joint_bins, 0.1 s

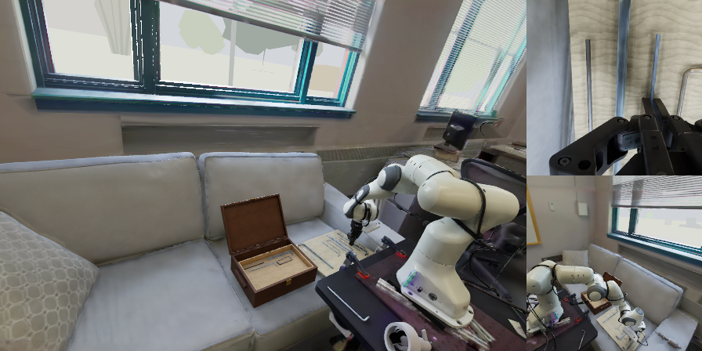R joints -36 91 -3 -63 2 149 -42, 479 -384 25, -10 4 -99, -7 100 4, 3. Camera -196 864 991, 73 -53 -43, -52 -84 16

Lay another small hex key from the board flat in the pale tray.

130 114 129 110 127 133 128 0
